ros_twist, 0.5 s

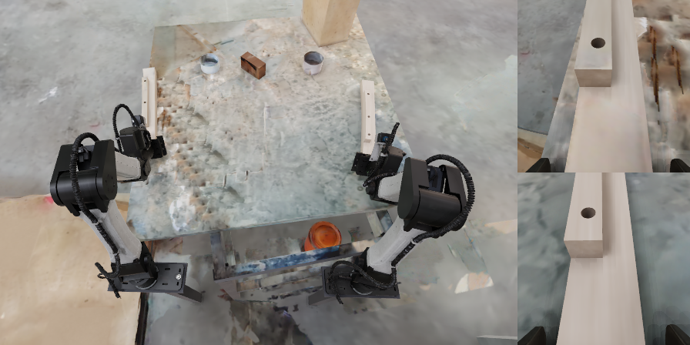R 404 -384 18, 81 -13 -57, -16 -99 0, 77. L 448 381 18, 80 16 -57, 20 -98 0, 76. Camera -110 -8 850, 47 0 -88, 2 -100 1

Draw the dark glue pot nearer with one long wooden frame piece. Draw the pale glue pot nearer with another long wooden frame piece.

right_twist: {linear: {x: 0.000, y: -0.001, z: -0.011}, angular: {x: 0.00, y: 0.00, z: 0.00}}
right_gripper: {position: 0.035}
left_twist: {linear: {x: 0.001, y: 0.000, z: -0.013}, angular: {x: 0.01, y: 0.00, z: 0.00}}
left_gripper: {position: 0.035}
